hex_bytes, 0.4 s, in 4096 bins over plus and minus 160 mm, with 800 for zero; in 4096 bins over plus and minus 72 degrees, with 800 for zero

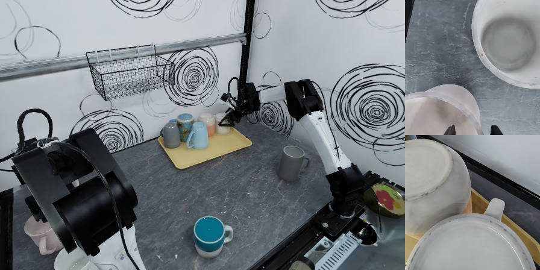R 102 553 1008, -78 58 21, 28 3 96, 83. L -398 515 414, -34 92 22, 66 6 75, 29. Camera 615, 0 54 84, 100 0 0

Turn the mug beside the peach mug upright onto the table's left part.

89B7D67788128038128D07EA8107907FA7DE7FFAF3
